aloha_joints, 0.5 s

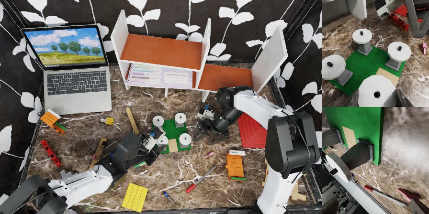R joints 11 118 82 -75 -38 -9, 281 -143 72, -38 55 -74, 8 -78 -62, 96. L joints -41 87 27 29 10 7, 275 30 90, 52 -69 -49, -80 -60 0, 47. Camera 22 40 818, 49 -2 -87, -3 -100 1
[-0.713, 1.515, 0.475, 0.501, 0.182, 0.122, 0.49, 0.193, 2.053, 1.435, -1.300, -0.670, -0.155, 1.00]

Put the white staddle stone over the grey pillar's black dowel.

[-0.703, 1.567, 0.421, 0.665, 0.190, 0.110, 0.34, 0.193, 2.053, 1.435, -1.300, -0.670, -0.155, 1.00]
